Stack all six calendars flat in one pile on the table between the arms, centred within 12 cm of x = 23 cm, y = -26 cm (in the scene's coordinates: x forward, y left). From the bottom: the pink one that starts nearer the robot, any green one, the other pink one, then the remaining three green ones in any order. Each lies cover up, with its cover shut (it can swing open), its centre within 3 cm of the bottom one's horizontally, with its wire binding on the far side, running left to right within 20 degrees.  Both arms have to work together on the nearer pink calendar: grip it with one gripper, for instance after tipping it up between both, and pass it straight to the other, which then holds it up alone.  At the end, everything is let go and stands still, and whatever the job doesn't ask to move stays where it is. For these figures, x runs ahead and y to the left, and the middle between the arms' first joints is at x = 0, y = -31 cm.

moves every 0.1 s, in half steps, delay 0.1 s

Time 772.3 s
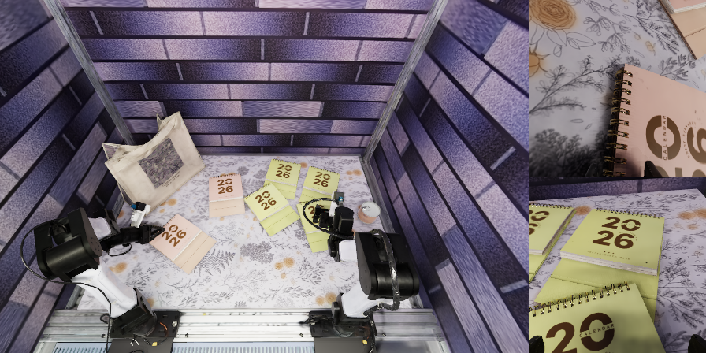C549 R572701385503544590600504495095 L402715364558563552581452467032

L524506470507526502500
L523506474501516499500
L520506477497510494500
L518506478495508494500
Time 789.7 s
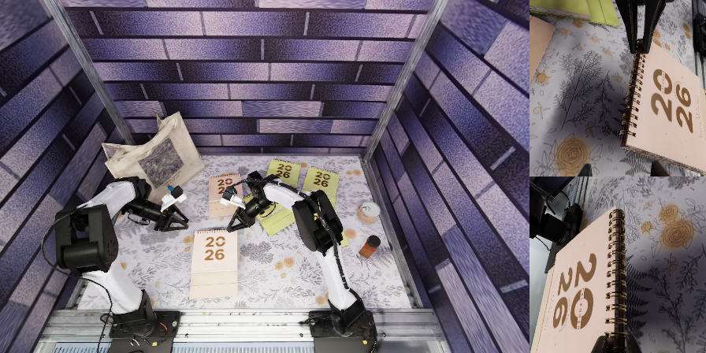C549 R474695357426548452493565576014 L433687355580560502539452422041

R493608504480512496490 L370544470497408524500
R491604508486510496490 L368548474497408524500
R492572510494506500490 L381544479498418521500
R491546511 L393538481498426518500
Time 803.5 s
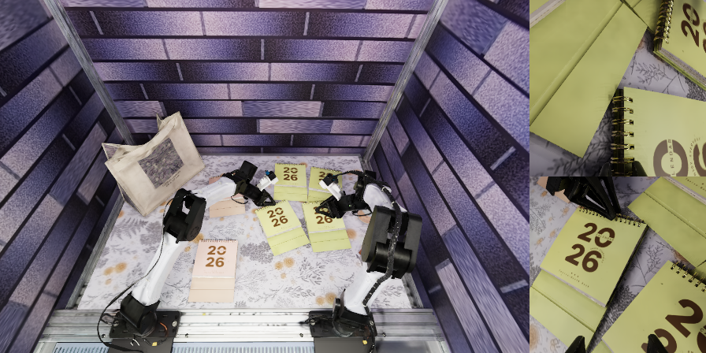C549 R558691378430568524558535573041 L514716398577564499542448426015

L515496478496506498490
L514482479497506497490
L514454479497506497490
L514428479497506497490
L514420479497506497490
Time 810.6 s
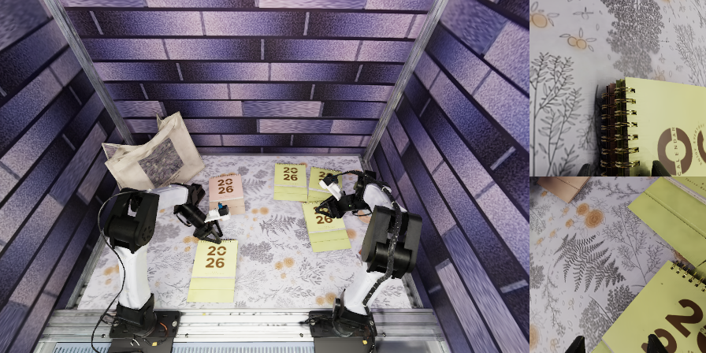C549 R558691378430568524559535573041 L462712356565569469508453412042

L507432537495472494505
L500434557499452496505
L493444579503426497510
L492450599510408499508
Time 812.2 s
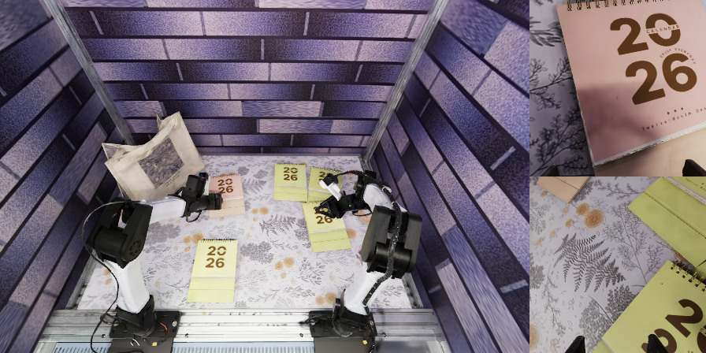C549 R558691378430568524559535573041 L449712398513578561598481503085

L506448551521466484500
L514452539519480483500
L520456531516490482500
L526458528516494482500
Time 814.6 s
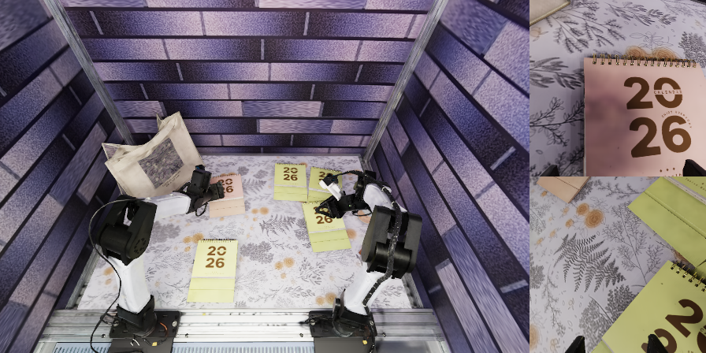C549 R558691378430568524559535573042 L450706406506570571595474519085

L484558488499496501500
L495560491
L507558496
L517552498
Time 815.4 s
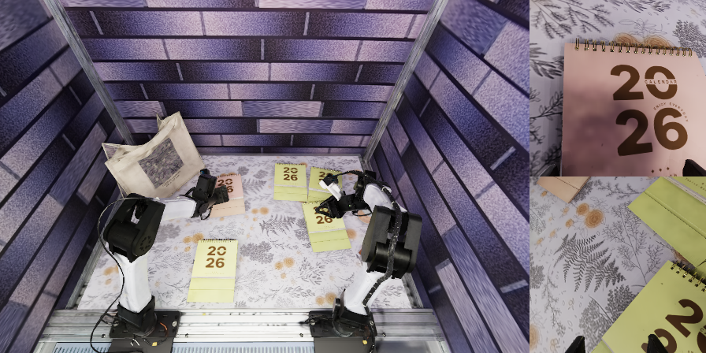C549 R558691378430568524559535573042 L456710406507569572595473518085

L543534509493462504500
L531544504491462505500
L514548501490462507500
L482528492488470508500
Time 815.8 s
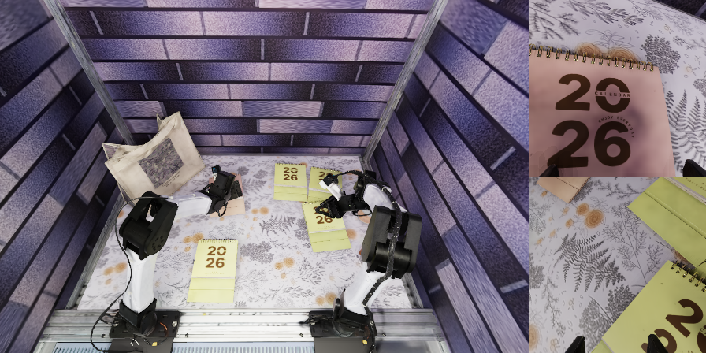C549 R558691378430568524559535573042 L468708409501567574592470526085

L464502490488478508500
L450494516487508504490
L445484544486536496490
L449480581486566488479
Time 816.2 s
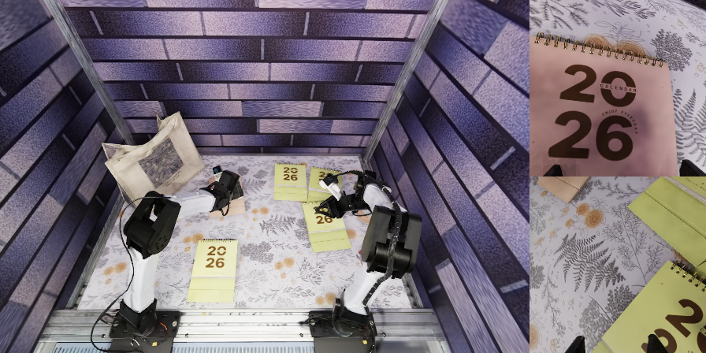C549 R558691378430568524559535573042 L466709410497571570591473531078

L461486597485590481484
L489506586483600481481
L506548560475604485489
L518578514471586491491
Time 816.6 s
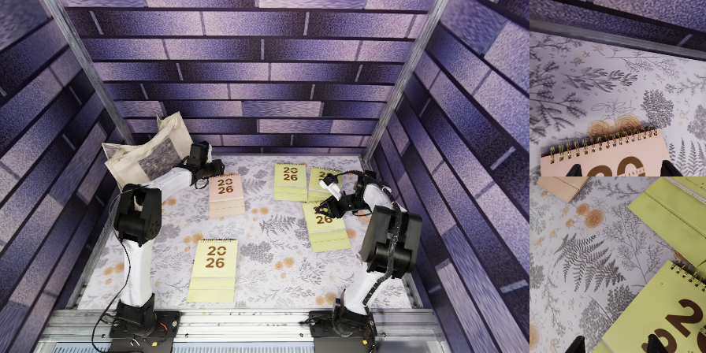C549 R558691378430568524559535573042 L453696432526569568593464501052

L523580484469568493500
L525570462473546494500
L519554467480528496500
L510550469485516498500
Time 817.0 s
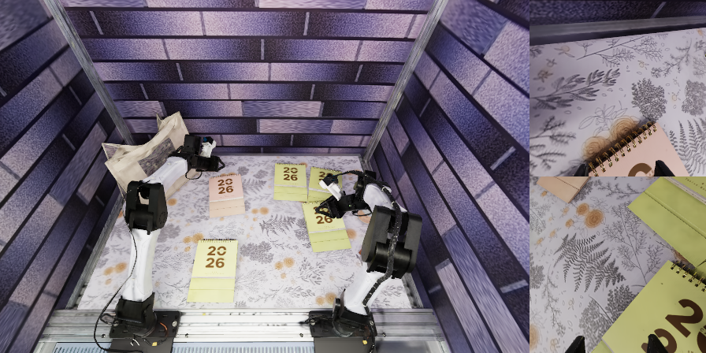C549 R558691378430568524559535573042 L454700435546572552589460476046

L507548481487510498500
L504546486489506499500
L503544489489504499500
L500542492490502498500
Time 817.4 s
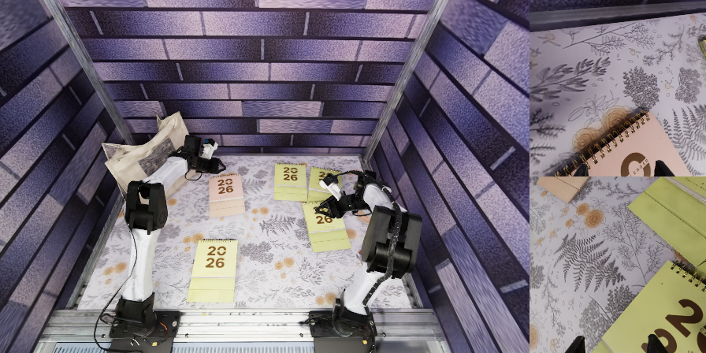C549 R558691378430568524559535573042 L455702433549573548587459473046

L500530494493502498500
L499514499
hold
L497498503
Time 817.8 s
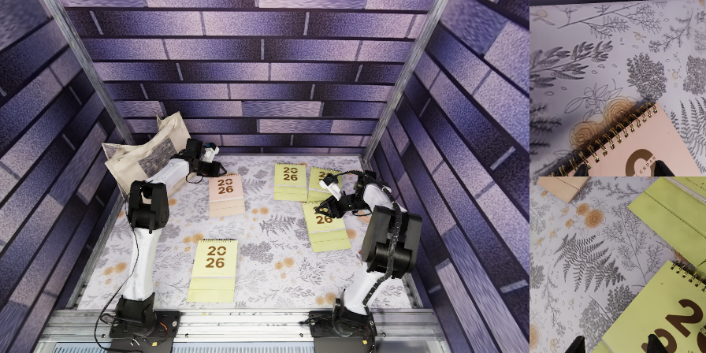C549 R558691378430568524559535573042 L456706432550575544587457474046

L497498503
L497498503
L497498503
L497498503
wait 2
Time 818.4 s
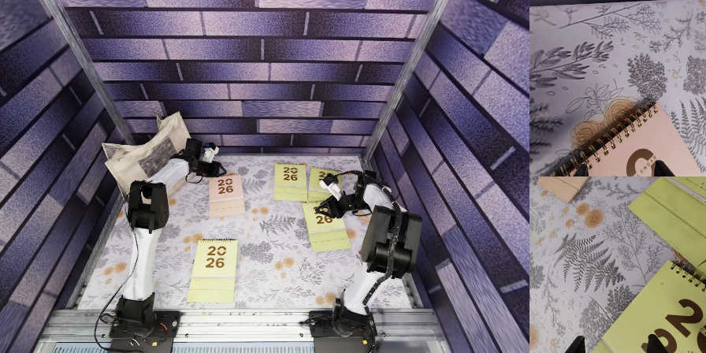C549 R558691378430568524559535573042 L455706432550575544587457474046

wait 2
L497498484503490503506
L493498469505480506506
L482494424512454513521
L475460407524432521518
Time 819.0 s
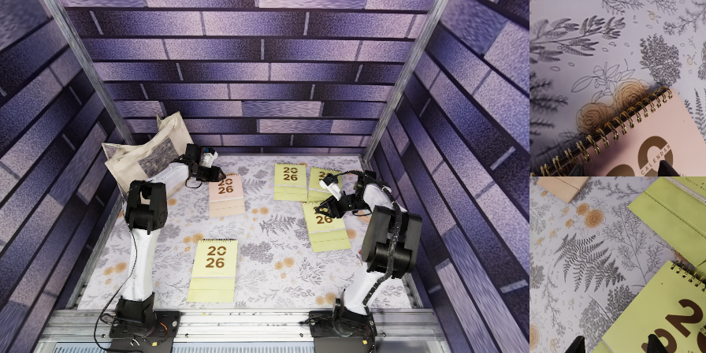C549 R558691378430568524559535573042 L454711428547576545588458478055

L473458395527420524522
L469464415530418521513
L465462459532430517511
L461458481529440511505
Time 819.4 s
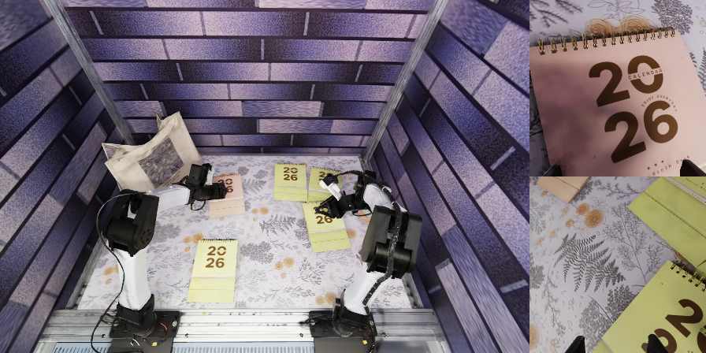C549 R558691378430568524559535573042 L454711406522578559596471502082

L464456505525458507500
L470458508520470504500
L480462508514482501500
L487468504511486501500
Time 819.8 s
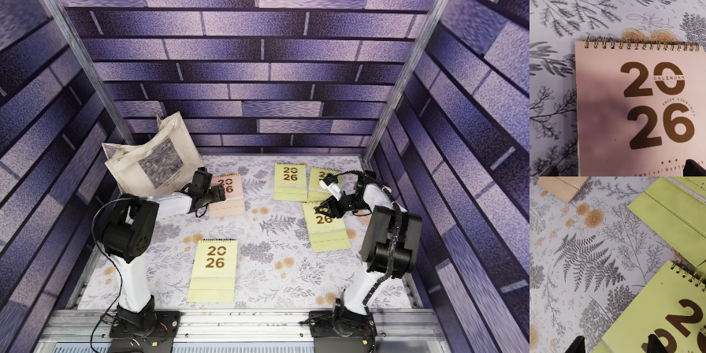C549 R558691378430568524559535573042 L451709405508574567595474517085

L489470499510490502500
L492470500510492502500
L494476500507494502500
L497484500
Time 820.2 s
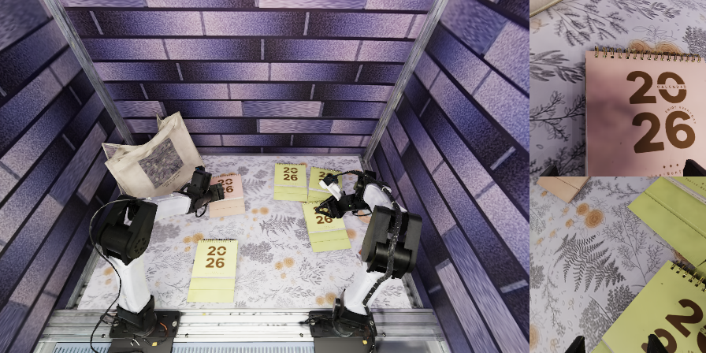C549 R558691378430568524559535573042 L450707405505571570595474520085

hold
L500504497
L500506497
L501504499
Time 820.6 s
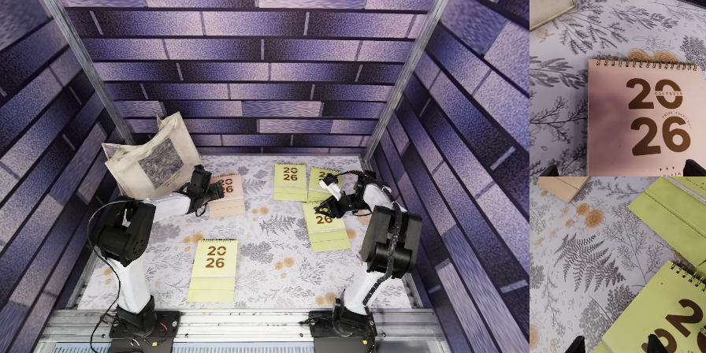C549 R558691378430568524559535573042 L450705405504570571594474520085

L501504499
L501504499
L501504499
L501504499
L500504497
L500504497
L497518497
L494534497
L492548497
L490556501
L501554504
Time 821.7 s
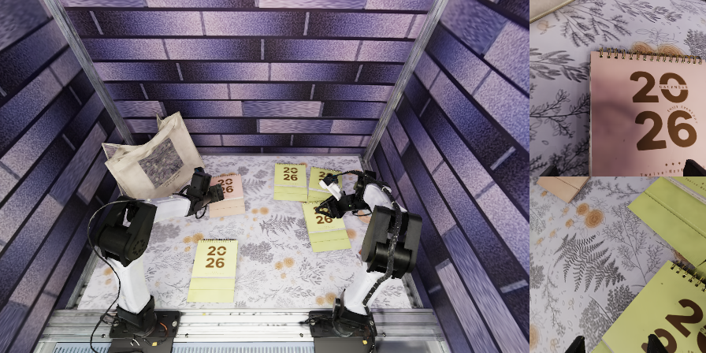C549 R558691378430568524559535573042 L449708404504570571594474521085

L514546506
L526528511
L532518514
L542510516501494499500
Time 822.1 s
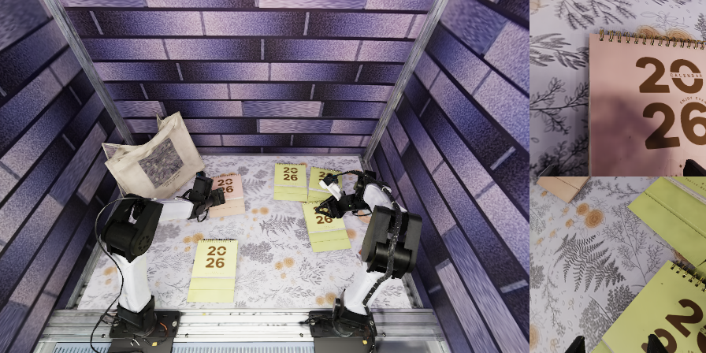C549 R558691378430568524559535573042 L451714404504571570595475520085

L546500523501486499500
L550500525501474499500
L553506522500466500500
L544512519499466501500
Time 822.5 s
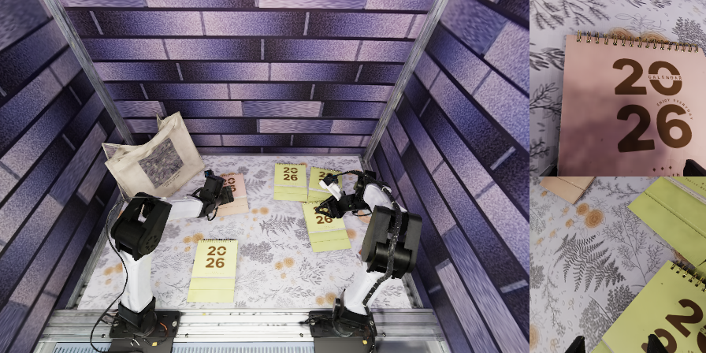C549 R558691378430568524559535573042 L460712406501570572593474524086

L530518516496468501500
L498498507494476503500
L479476500494482503500
L466470525493512498489
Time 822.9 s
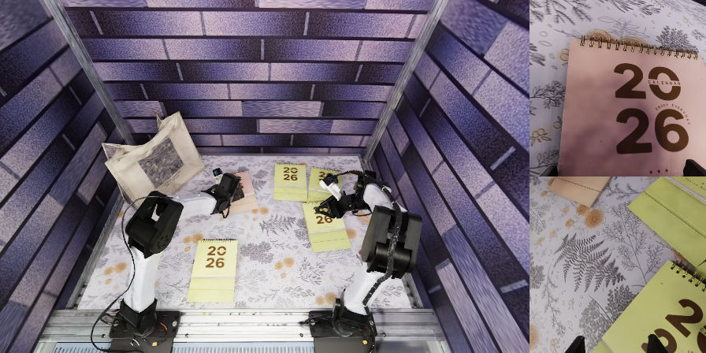C549 R558691378430568524559535573042 L467712408494570571590473534086

L463458552490540492489
L462454592490570482479
L471460610490594477484
L491480600487602477481
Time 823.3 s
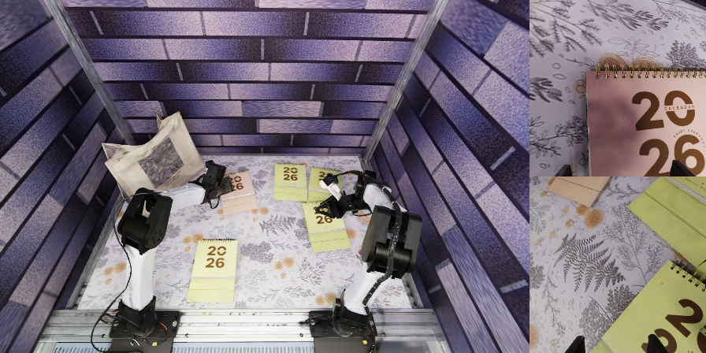C549 R558691378430568524559535573042 L458706417507573568593470523064

L509522570481606482488
L522550521475588487491
L529550490476572489500
L528538472481548491500
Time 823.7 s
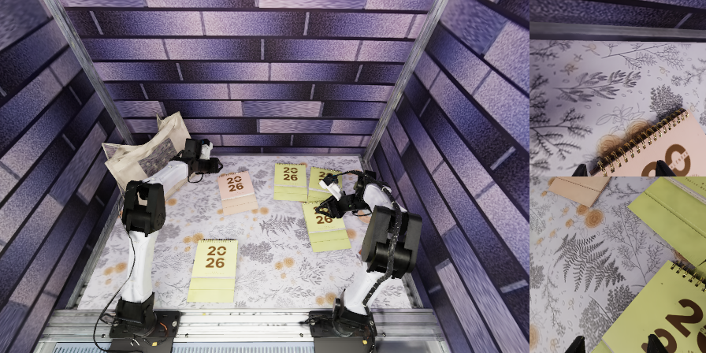C549 R558691378430568524559535573042 L452702436538573557592462487046

L521526476488530492500
L514522479490518495500
L508520488493512495500
L506518495496510496500
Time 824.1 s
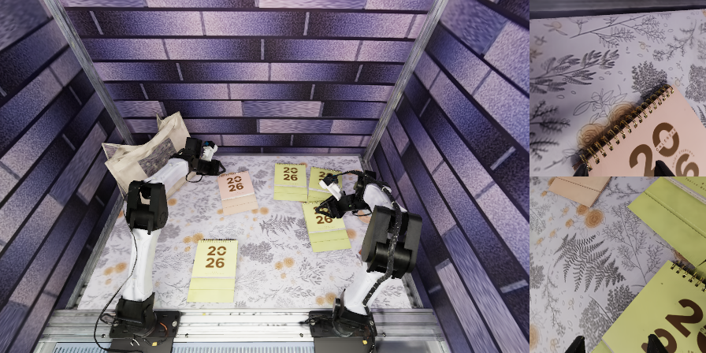C549 R558691378430568524559535573042 L455704433547575548589460477046

L504516499497508497500
L503514500497506497500
L499510499
L497504500
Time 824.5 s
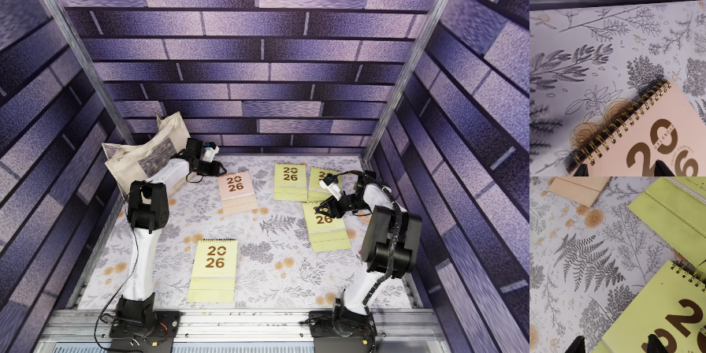C549 R558691378430568524559535573042 L456706432549575545587458474046

L496500501
hold
hold
hold
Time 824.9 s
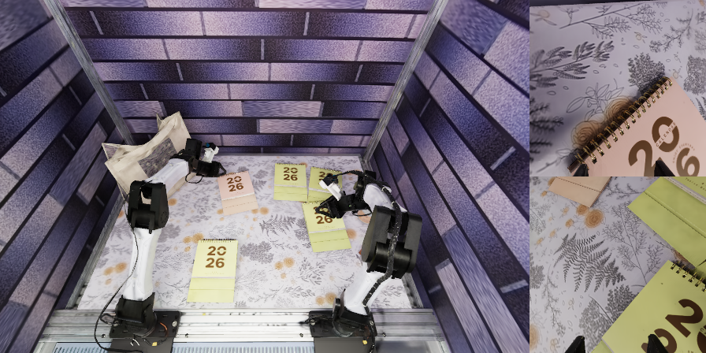C549 R558691378430568524559535573042 L455706432550575544587458474046

hold
L509502516503504500500
L516504529507508499500
L524508538509514498500
L527512532506518497500
L520512517501514499500
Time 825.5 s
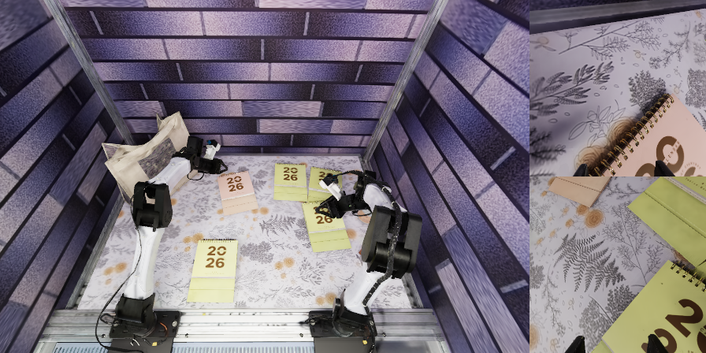C549 R558691378430568524559535573042 L457706438552572546585458469046

L514508498497508500500
L509520483491506502500
L508530488491504502500
L508540490490502504500
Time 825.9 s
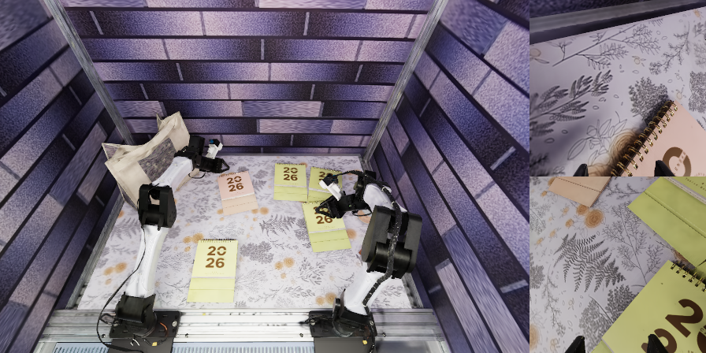C549 R558691378430568524559535573042 L458708440554572544584458465046

L506548489489502502500
L508538488491502502500
L506524489494500503500
L511510479
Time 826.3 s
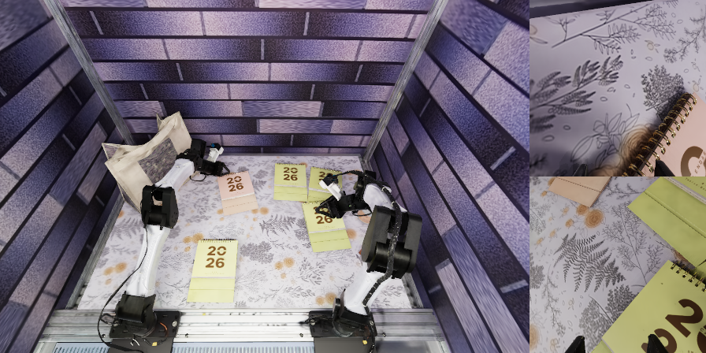C549 R558691378430568524559535573042 L458714440554574541584457467046

L513510467
L512514454493506507500
L514518447487514512500
L513516437485526513500
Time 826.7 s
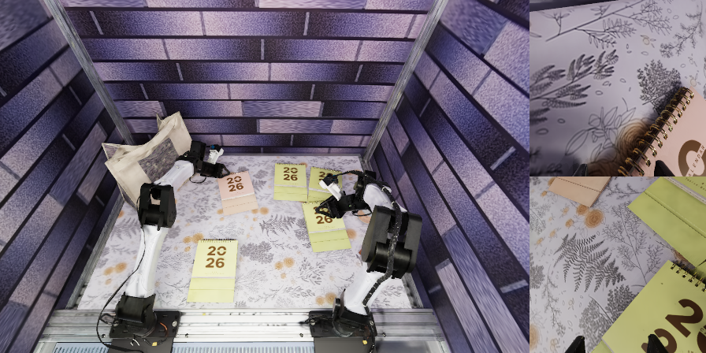C549 R558691378430568524559535573042 L458715438554573542584458464045

L511514420485534513500
L516510399485544508493
L519510378484552503493
L522508367490554492494
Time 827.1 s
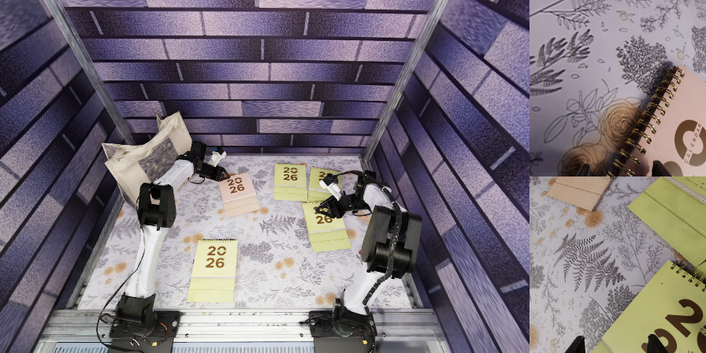C549 R558691378430568524559535573042 L459715432556575534579463451041

L525504370499556482500
L521504395501546477500
L518504424504536478500
L514504450501522486500
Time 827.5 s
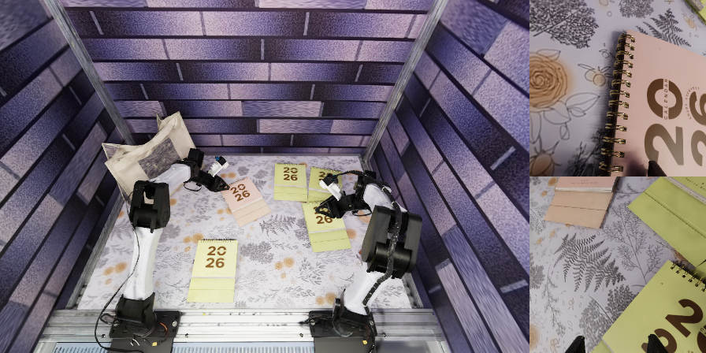C549 R558691378430568524559535573042 L461715418569570521562459433037

L511504458496512493500
L507504464492506500500
L507504466490504501500
L507504466487502501500
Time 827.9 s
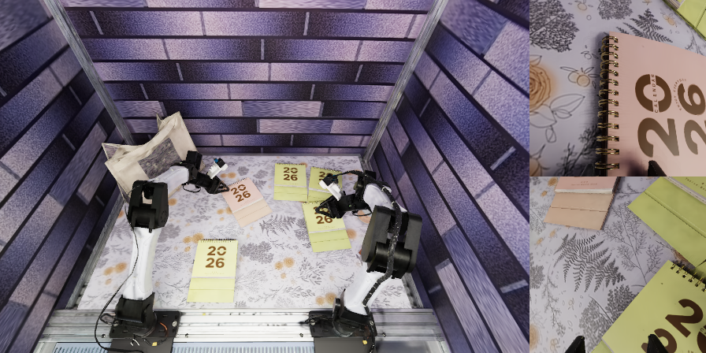C549 R558691378430568524559535573042 L461715417573565519555459427037

L507504466487502501500
L506504471489502502500
L504504478491502502500
L504504483491500502500
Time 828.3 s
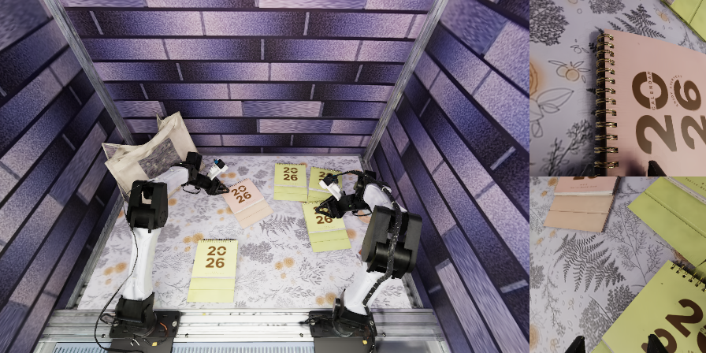C549 R558691378430568524559535573042 L461715415574565517554457428037

L502506490
L500504497
L497506500
L499504501
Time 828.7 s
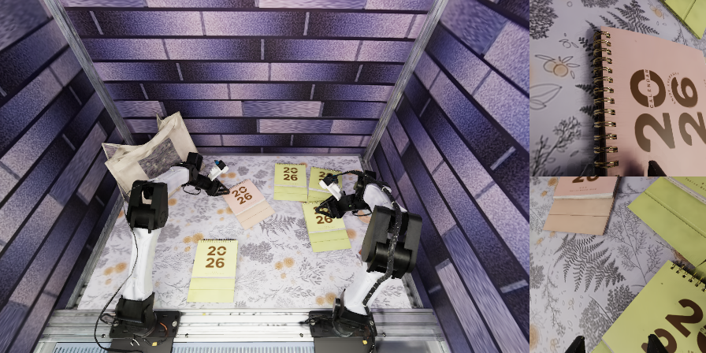C549 R558691378430568524559535573042 L462715413574566515554456428037

L499504501
L499504501
L499504501
L499504501
L499504501
L499504501
L499504501
L499504501
L499504501
L500506500501496501494
L503506500500494500494
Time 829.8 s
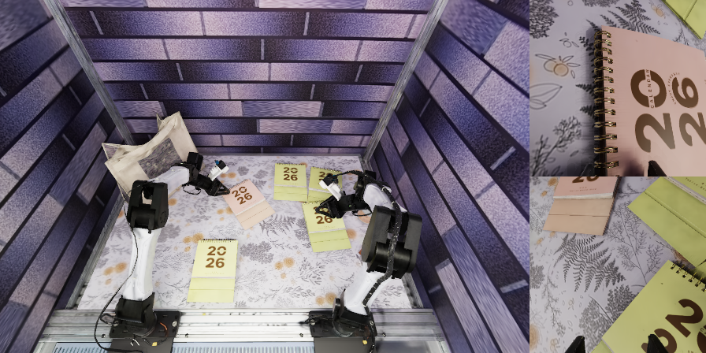C549 R558691378430568524559535573042 L462715413573566515555456429035

L504510496497494497492
L506514495495498494495
L508514490490500492492
L509514489488500489494
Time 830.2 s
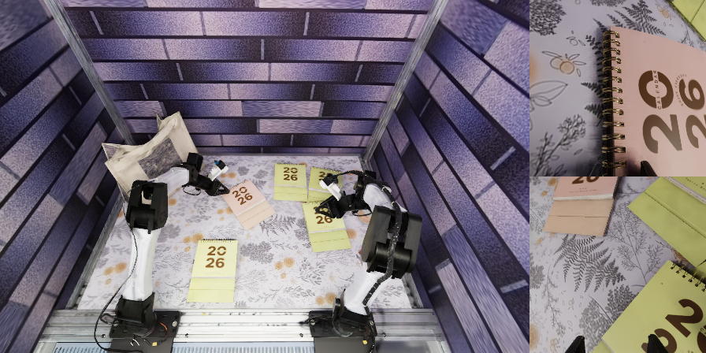C549 R558691378430568524559535573042 L462715413573567517557455431025

L512512489485502487492
L512512492487502485495
L510512493489504485491
L509512495495504488493
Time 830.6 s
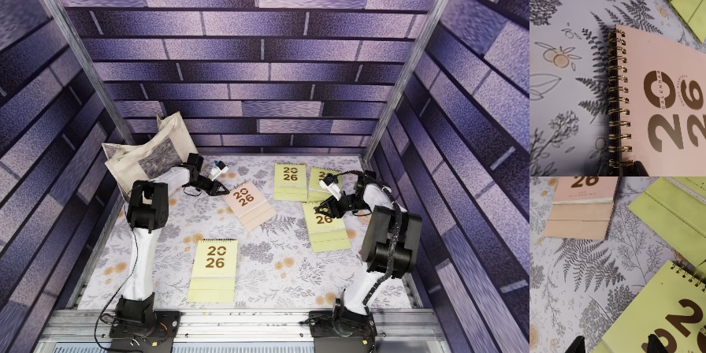C549 R558691378430568524559535573042 L463716412574566513557449435017

L506512497498504491485
L506512497498504491485
L506512497498504491486
L506512497498504491490
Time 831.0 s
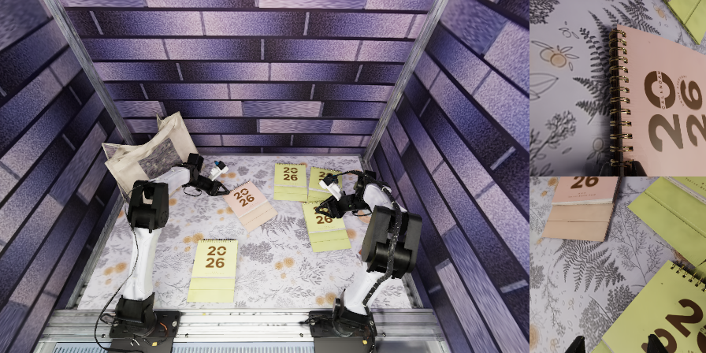C549 R558691378430568524559535573042 L463716412575565512556448436015

L504512499500502494490
L504512499
L504512499
L503498497
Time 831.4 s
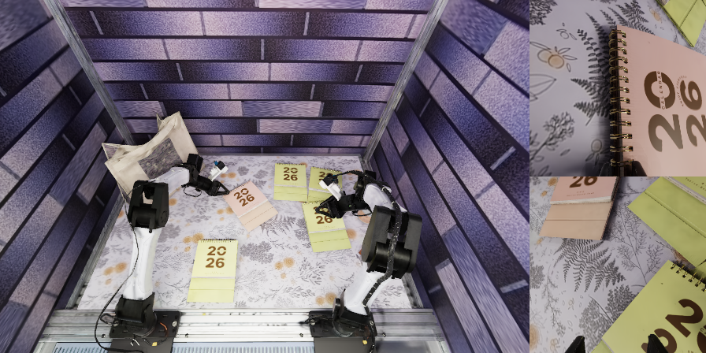C549 R558691378430568524559535573042 L463716412577563511554445436015

L501484499
L501456499
L501430499
L501420499
